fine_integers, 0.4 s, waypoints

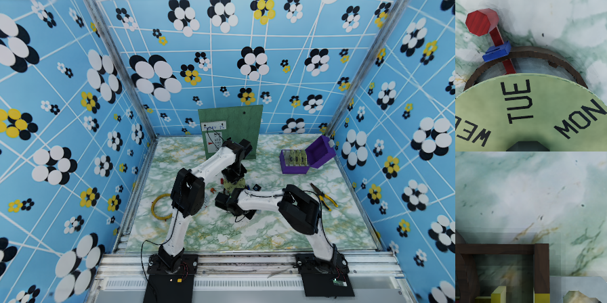R 246 -31 20, 43 -38 -82, -66 -76 1, 45. L 338 45 105, 2 -2 -100, 50 -86 3, 25. Camera -129 66 893, 64 1 -77, 0 -100 -2
24557,-3124,2024,26309,-9793,8216,4547,33805,4499,10478,30107,8154,246,2540

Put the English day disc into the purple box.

22890,-3152,8241,27262,-8922,9205,4644,34282,4210,11838,29363,7417,514,0
